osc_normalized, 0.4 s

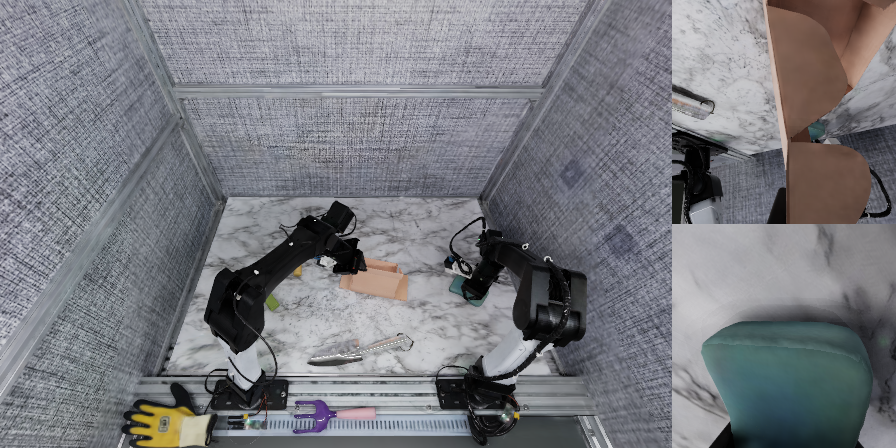R 289 -374 25, -1 0 -100, 74 -67 -1, 50. L 293 -8 172, -1 -63 -78, 96 -22 16, 2. Camera -124 72 881, 64 0 -77, 0 -100 0

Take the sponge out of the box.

[0.003, -0.008, -0.006, 0.004, -0.005, -0.003, -0.30, 0.000, 0.000, 0.000, 0.000, 0.000, 0.000, 1.00]
